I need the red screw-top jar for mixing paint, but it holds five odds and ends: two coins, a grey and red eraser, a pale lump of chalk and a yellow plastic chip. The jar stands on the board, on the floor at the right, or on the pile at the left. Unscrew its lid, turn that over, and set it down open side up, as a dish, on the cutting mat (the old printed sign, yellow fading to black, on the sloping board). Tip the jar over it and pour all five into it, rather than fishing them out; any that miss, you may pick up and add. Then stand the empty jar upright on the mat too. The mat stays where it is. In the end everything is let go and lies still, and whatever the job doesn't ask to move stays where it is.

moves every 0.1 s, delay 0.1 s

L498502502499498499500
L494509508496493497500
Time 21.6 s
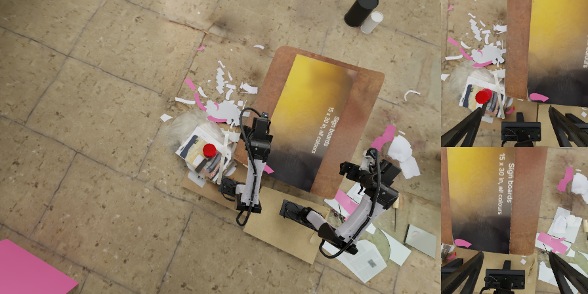C579 R648740274517588544594499466092 L540739314517589542594499465092

L486520516492484492500
L477533525487474487500
L469544529483465482500
L461552529480457477500
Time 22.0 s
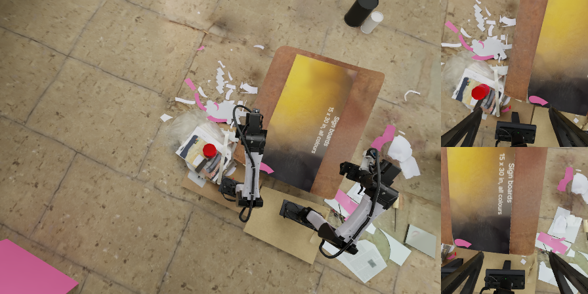C579 R648740274517588544594499466092 L534746320515592537598491484092

L452560525479450472500
L445565519478444469500
L441569510478439466500
L439571500478435464500
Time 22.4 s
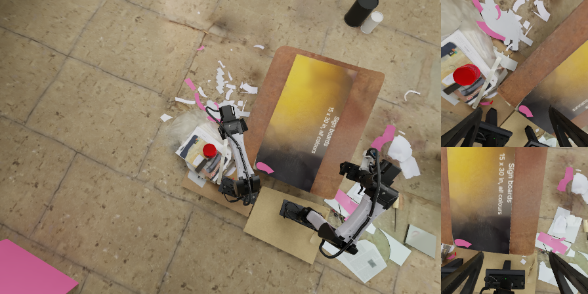C579 R648740274517588544594499466092 L514768328521595525586470542092

L440570489478433462500
L444568481479433461500
L451563475481434461500
L460557471483437462500
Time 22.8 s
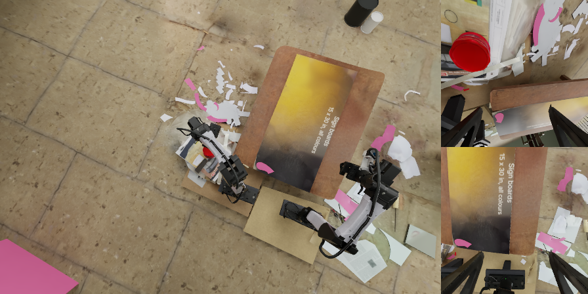C579 R648740274517588544594499466092 L490793323537590523523467592092

L468549469486442464500
L476540471489448466500
L483531476491456470500
L490522483494465476500
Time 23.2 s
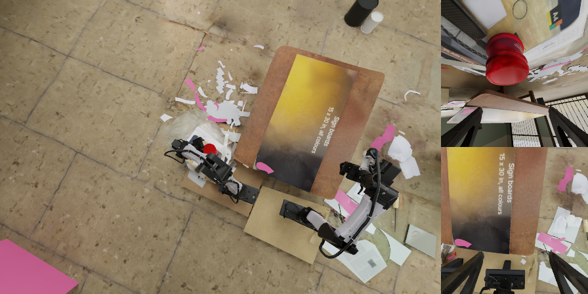C579 R648740274517588544594499466092 L476811310548580535457487589092

L495513492497476483500
L500505498499486489500
L501501502500493493500
L502500503501496495500
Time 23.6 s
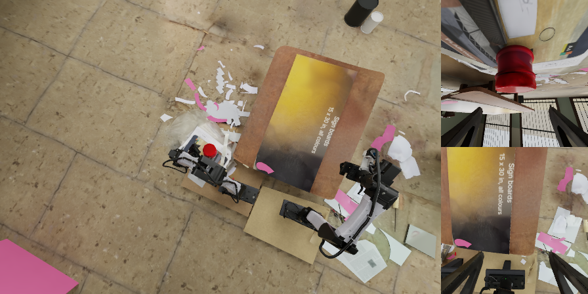C579 R648740274517588544594499466092 L474816306550575543436498577092

L501501502501497496500
L501501502501497497500
L501501502501498497500
L501501501501498497500
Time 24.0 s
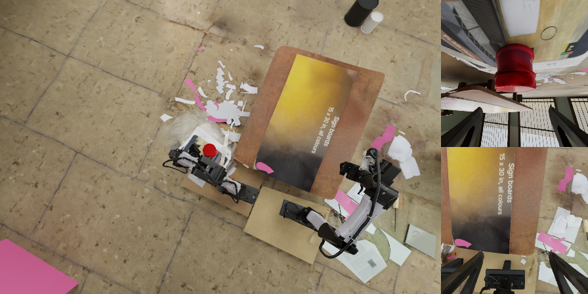C579 R648740274517588544594499466092 L474816307551574544435499576092

hold
hold
hold
hold
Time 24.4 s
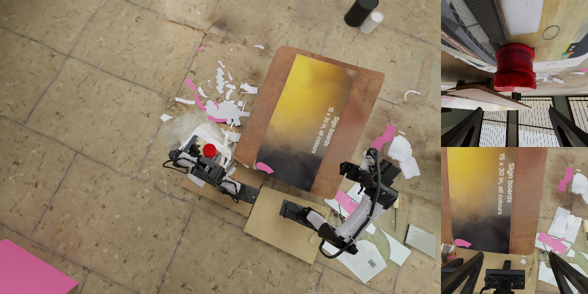C579 R648740274517588544594499466092 L474816307551573545434500575092

hold
L500506501500501500500
L500512501500502501500
L501517501500503501500
L502517501500504501500
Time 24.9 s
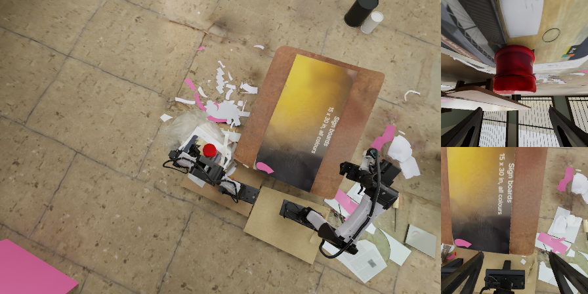C579 R648740274517588544594499466092 L474818307551573546434500575092

L503516500500504500500
L503514500500505501500
L502511501500505502500
L501509501501505503500
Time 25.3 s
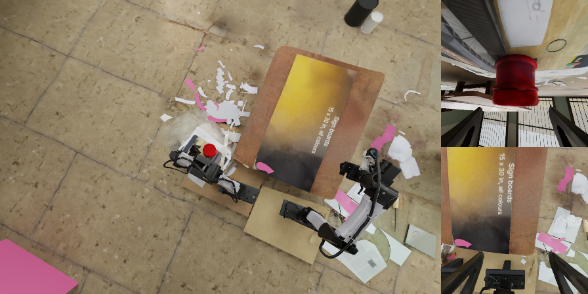C579 R648740274517588544594499466092 L474823307553572545434502575092

L501509502501505503500
L501510501501505502500
L502510501500505502500
L501507502500505503500
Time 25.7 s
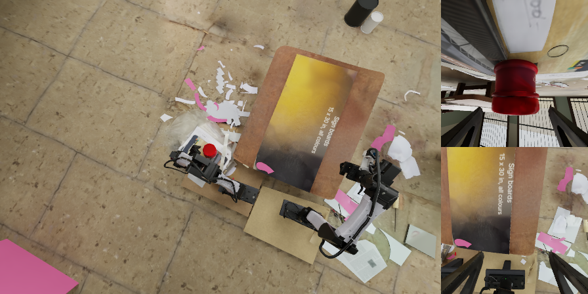C579 R648740274517588544594499466092 L474826307554572544435502576092

L500503502501505503500
L500502502501505503500
L500502502501504503500
L500502503500504503500
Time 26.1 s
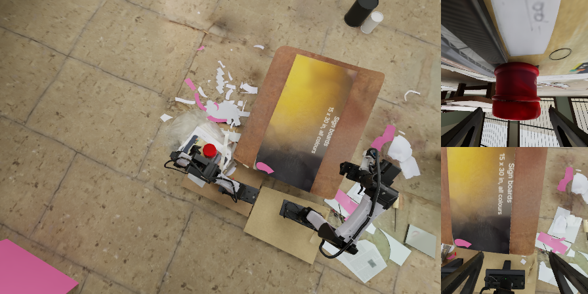C579 R648740274517588544594499466092 L474826307554572544435502576092

L500501503500504503500
L500501502500504503500
L498501501500503503500
L497501501
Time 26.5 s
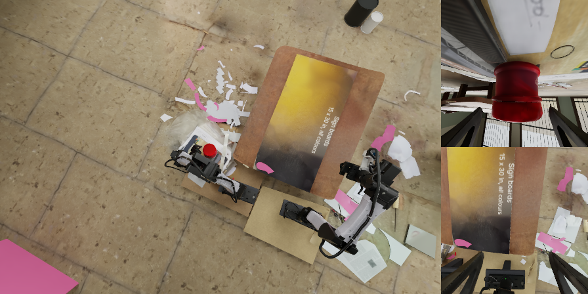C579 R648740274517588544594499466092 L475827307555572543437501578092

L497500501
L497499501
L498499501
hold
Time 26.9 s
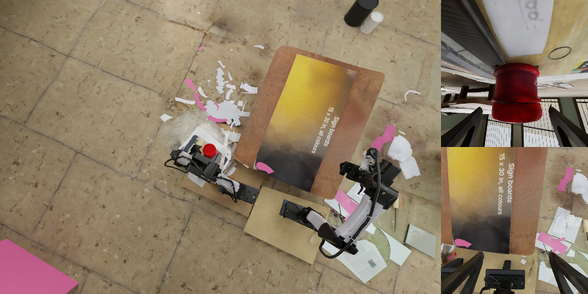C579 R648740274517588544594499466092 L475827307554573542438501579092

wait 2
L503499504501501500500
L507499507500503500500
L510499509500504500500
L509499508500504499500
L507499507
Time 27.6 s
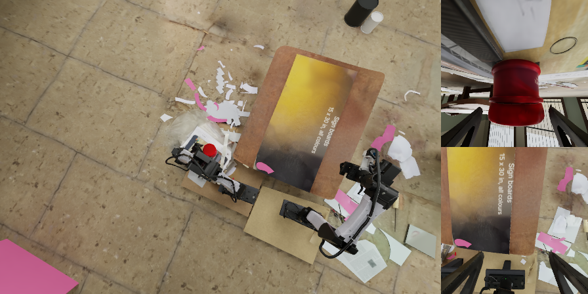C579 R648740274517588544594499466092 L477827309555573540442500581092

L506500505500502499500
L508500504
L508500504500502499500
L509500504
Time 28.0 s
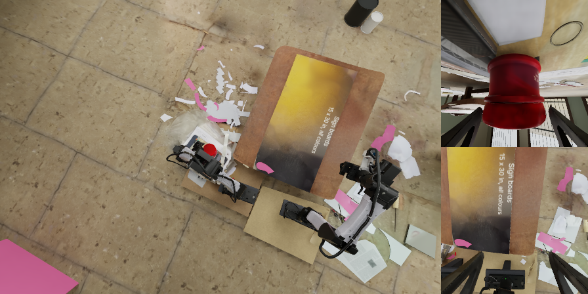C579 R648740274517588544594499466092 L479827311556573538445499583092

L507500503
L505500501
L504499499
L503499498
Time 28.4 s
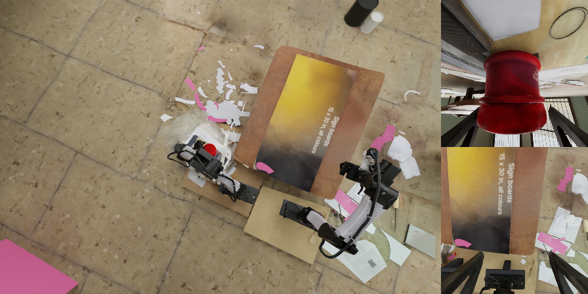C579 R648740274517588544594499466092 L480827313556574537446499584092

L504499498
L504499498
L504499498
L503499498
L503499499
L502499499
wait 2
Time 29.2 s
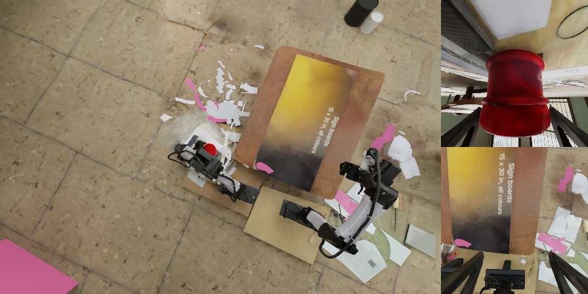C579 R648740274517588544594499466092 L481827312557573537446500584092

hold
hold
hold
L499499500500501500473
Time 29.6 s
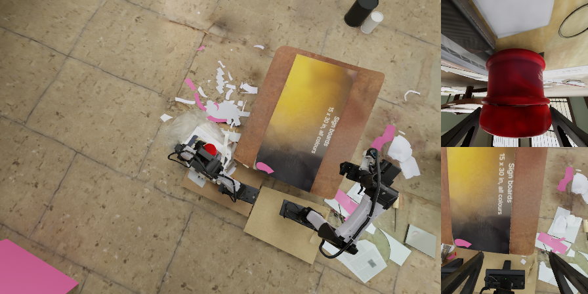C579 R648740274517588544594499466092 L481827312557573537445500584092

L500499500500501500473
L499499501500501500486
L499499501500501500486
L499499501500501500486
R497503505502497501500 L498489502
R494507511503493501500 L497480503
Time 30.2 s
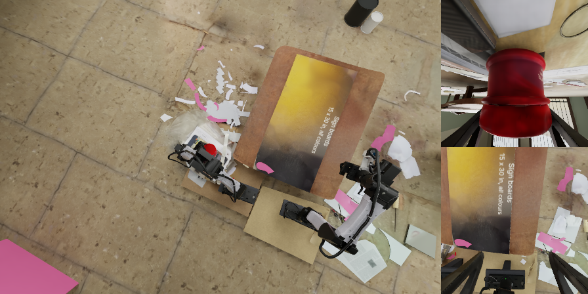C579 R648740274517588544594499466092 L481827312558573537445501584080

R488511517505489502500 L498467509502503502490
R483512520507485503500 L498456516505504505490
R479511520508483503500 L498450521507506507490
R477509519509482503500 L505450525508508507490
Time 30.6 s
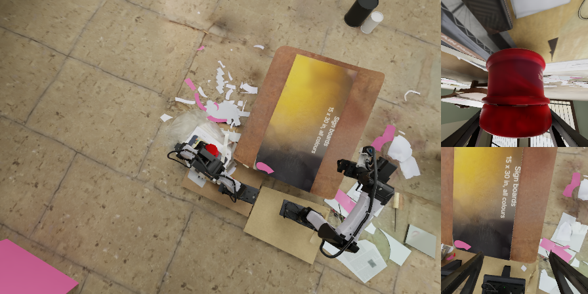C579 R647745280512587549597502474092 L483820311561572532448507585079

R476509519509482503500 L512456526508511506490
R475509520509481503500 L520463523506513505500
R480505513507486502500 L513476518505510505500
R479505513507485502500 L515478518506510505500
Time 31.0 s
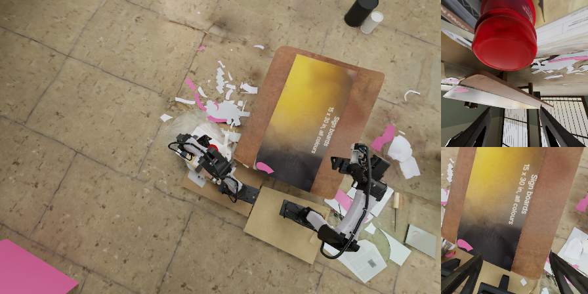C579 R643750286502583556599505489092 L489807318562573528457502590066

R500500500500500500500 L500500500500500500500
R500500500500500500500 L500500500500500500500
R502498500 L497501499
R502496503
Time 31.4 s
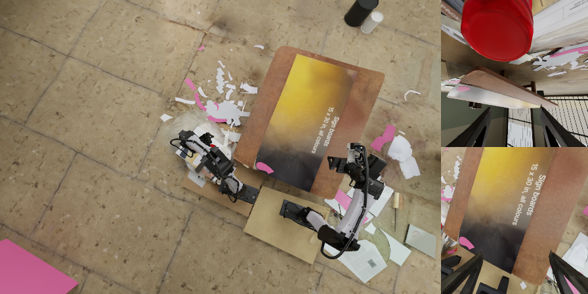C579 R641752287498582557600506494092 L491805319563573526460501592066

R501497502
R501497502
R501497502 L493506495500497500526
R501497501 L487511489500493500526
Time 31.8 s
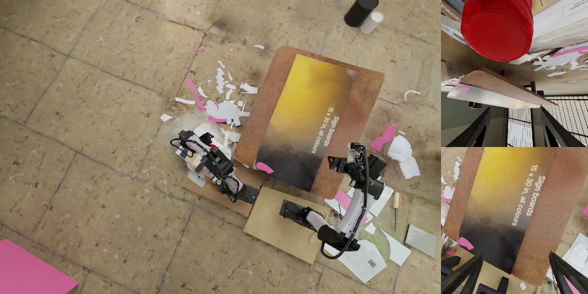C579 R641752288498582557600506494092 L491805319563573527460501592072

R501497501 L480519481500488500513
R501497501 L477524474500486499500
R501497501 L485517481500489499500
R501497501 L485517481500489499500
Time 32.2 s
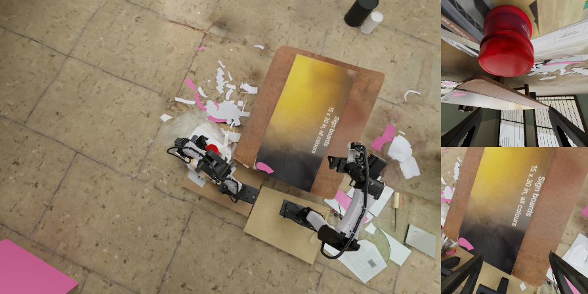C579 R641752288498582557600506494092 L483810313558574535449499586091

R501497501 L484520481500489499500
R501497501 L488517482499490498500
R501497501 L492521486499492497500
R501497501 L499526491499495497500
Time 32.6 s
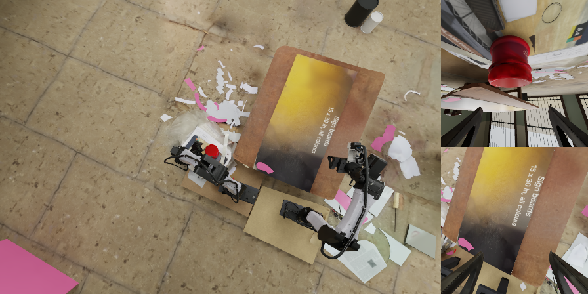C579 R641752288499582557600506494092 L477814308552574542440497580091

R500498501 L502528493498496496500
L503525493498496496500
L503518494498497496500
L504516496498498497500
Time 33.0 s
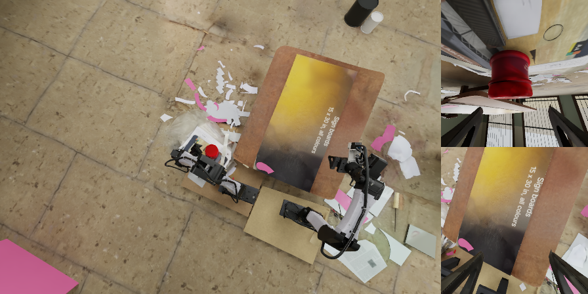C579 R641751288499582558600506494092 L476820307551574544438496578091

L505515498498499497500
L507516498498500497500
L509516499498500496500
L509516499498500497500
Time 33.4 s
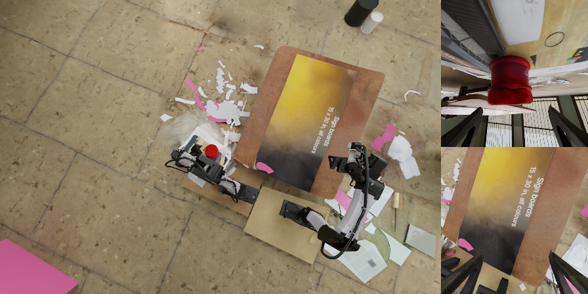C579 R641751288499582558600506494092 L476822307551574544438496578091

L509515499498500497500
L509512499498500497500
L509510499498500497500
L509509499498500497500
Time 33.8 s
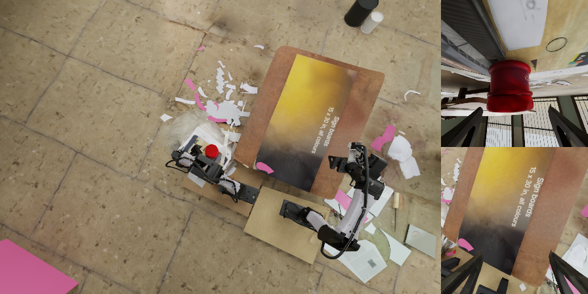C579 R641751288499581558600506494092 L476824307551574544438496578091

L509509499498500497500
L509508499498500497500
L508508499498501497500
L507506499499500497500
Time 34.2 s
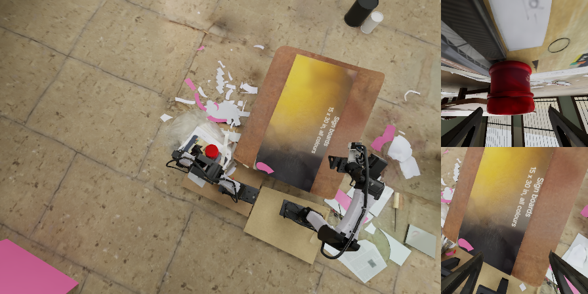C579 R641751288499581558600506494092 L476825307551574544438497578091

L504504499
L501501500
L500500500
hold
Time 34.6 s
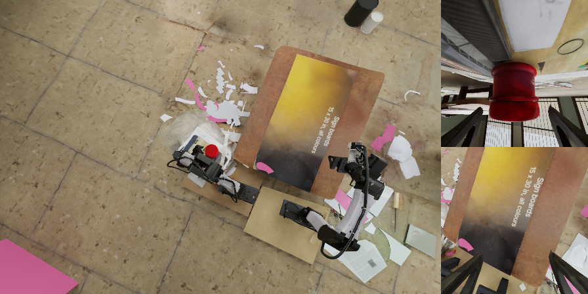C579 R641751288499581558600506494092 L478827307553573543438499578091

hold
L503500503500502500500
L507501505500504500500
L510501507500505500500
L510500507500505500500
L508500506500504501500
L506500505500503501500
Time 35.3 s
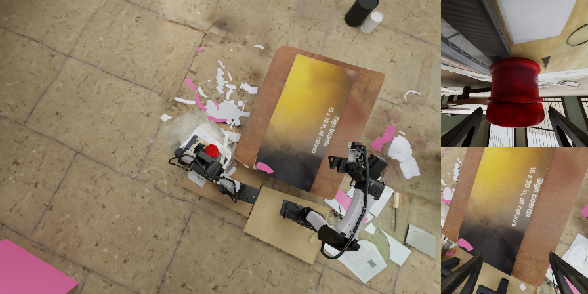C579 R641751288499581558600506494092 L481827309555573540441499581091

L506500504500503500500
L507500504500503500500
L507500504500503500500
L506500503
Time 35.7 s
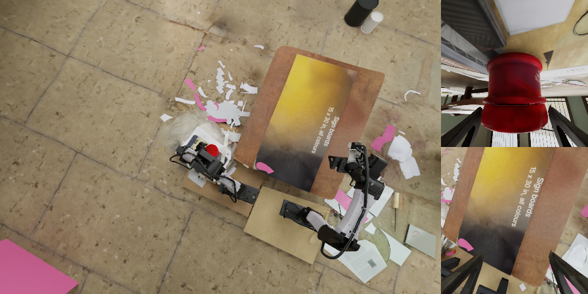C579 R641751288499581558600506494092 L483827310556573539444499583091

L503500501
hold
hold
hold
L500500499500501500474
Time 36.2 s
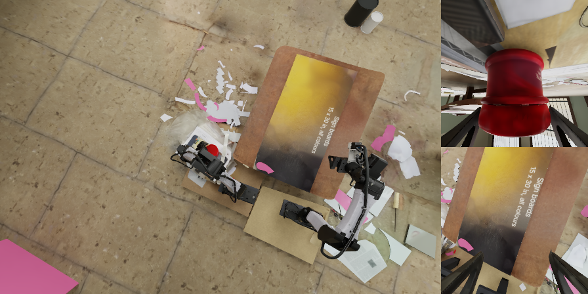C579 R641751288499582558600506494092 L484827311557573538445499584091

L501500499500501500474
L500500500500501500485
L500500500500500500485
L500500500500500500485
R497503504502497500500 L500490501
R493506509503493501500 L499480502500501501490
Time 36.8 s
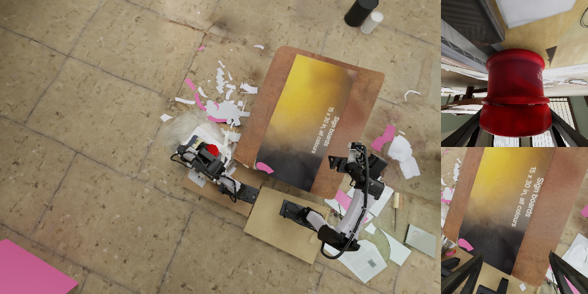C579 R642751288499581558600505494092 L484827311557573538445499584080

R486513512504489502500 L501467506500503501490
R479520514504485503500 L500454513503505504490
R475524513504483504500 L495446521507505507490
R473523512504482505500 L497443527510507509490
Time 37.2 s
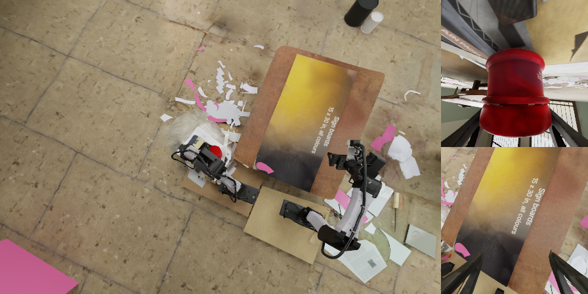C579 R641752294497576564600504501092 L489822309563572530449509586080

R472523512505481505500 L504446528511509509490
R471523513505480505500 L512449528510512508490
R476519507503484504500 L506459522509508506490
R475520507503484504500 L509463523510510507490
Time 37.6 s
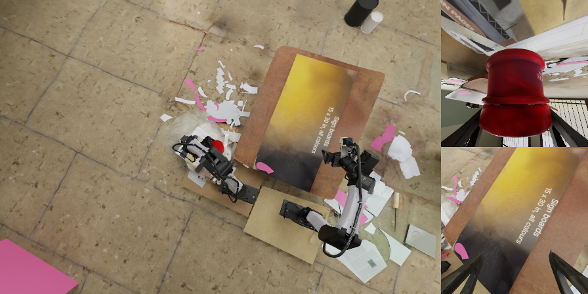C579 R636756299486571569599504516092 L494811315563573525458505591080

R473520509505482504500 L515463525511512507490
R471523510505481504500 L520461526511514507490
R469525509505480504500 L525461529512516507490
R467525509507479504500 L527463528513516507490
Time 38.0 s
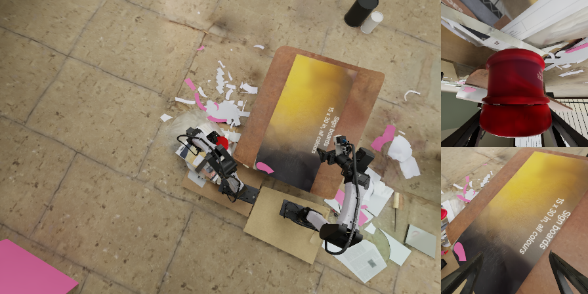C579 R631760304476566572595502530092 L501806319565574517472503596080

R469523507506481504500 L524467525512515506490
R468524505505480505500 L527468523512515505490
R467524506506479504500 L529468523513516505490
R469523504506481504500 L527469522513515505490
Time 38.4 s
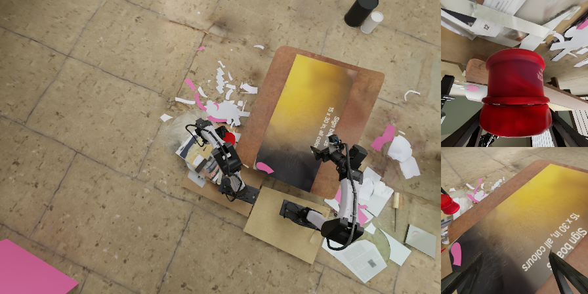C579 R625764310464558573589499545092 L512803325565575508489499599080

R468524503506481504500 L530468520513515504490
R468523502507480504500 L532468519513515504490
R469522501506481504500 L530468518513514503490
R468524499506480505500 L533467516514515502490
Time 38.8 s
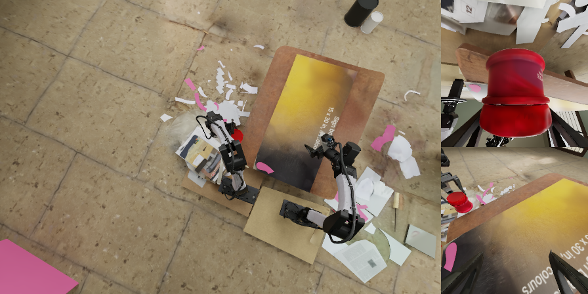C579 R618769315452550572581494558092 L524801328564577499507495600080

R468523499507480504500 L535466515514516502490
R469522498506481504500 L534466514514515502490
R469523496506481504500 L536465512515516501490
R468522496507481504500 L537466510515516500490
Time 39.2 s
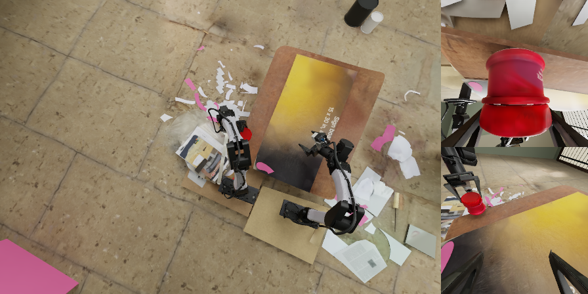C579 R611773318440543568571488570092 L536798329562577490525492597080

R469522495507481505500 L536465509514515500490
R469523494506481505500 L538464507515515499490
R470522493507481505500 L539464505515515499490
R470521492507481504500 L537465504514515499490
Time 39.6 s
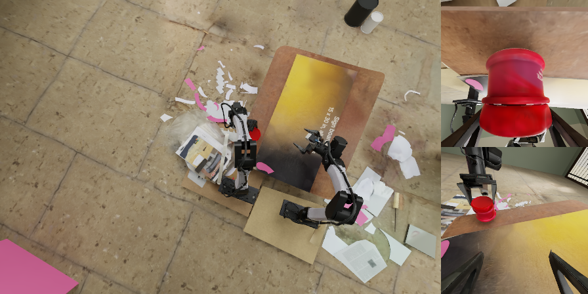C579 R605778322430535562559480578092 L549796329560578483541489590080

R471521491506482504500 L538464502514516498490
R472520491507482504500 L539463500515516497490
R474517492507483504500 L538465499514515497490
R478514491505486504500 L536465497514514496490
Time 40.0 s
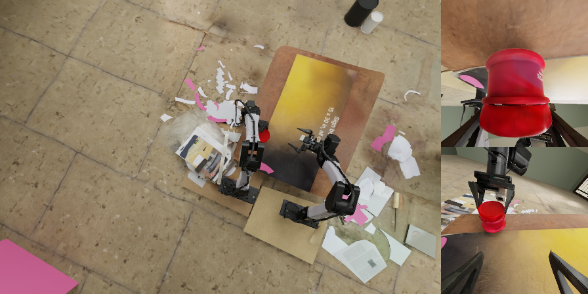C579 R598783323421528554548474584092 L562793326556579475557485581080

R483508491504488504500 L530465498513512496490
R487504492504491503500 L525466499513510496490
R489503493503492503500 L521466501513509495490
R489502493502493503500 L518467503512507495490
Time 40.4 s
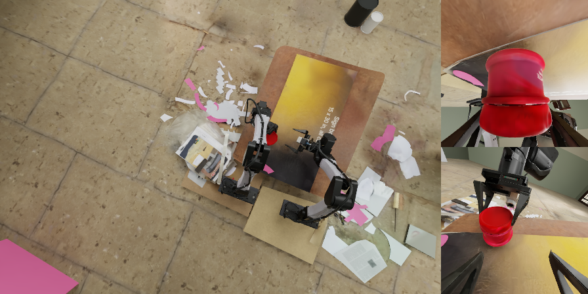C579 R595786323416525549541470586092 L571792322552580470567484573080

R490503493501494503500 L513467505512505495490
R492502494501495502500 L511468505511504495490
R493502493500495502500 L511469504511504495490
R493502493499495502500 L512469504511504495490
